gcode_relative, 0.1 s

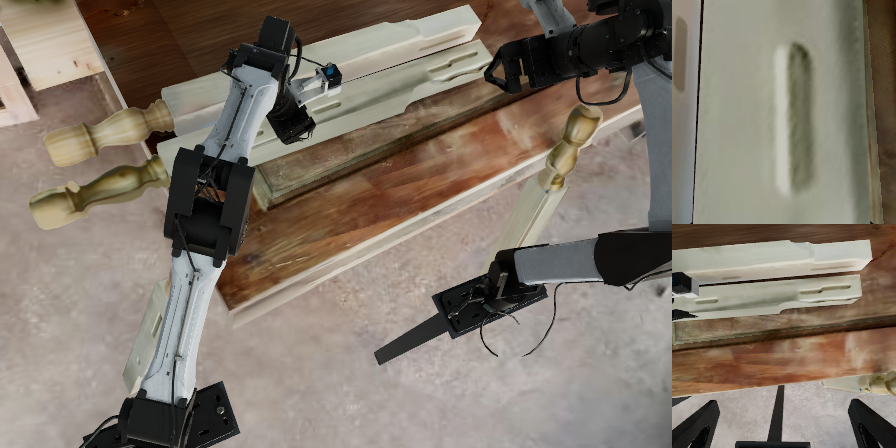R 272 -336 311, 48 2 -88, 0 -100 -2, 95. L 427 -85 35, 0 -48 -88, -100 -8 4, 58. Camera -47 214 896, 28 -30 -91, -39 -90 18

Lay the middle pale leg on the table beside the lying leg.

T2 G91 G1 X-0.4 Y-0.3 Z0.2 A-0.2 B0.2 C0.0 S16.9
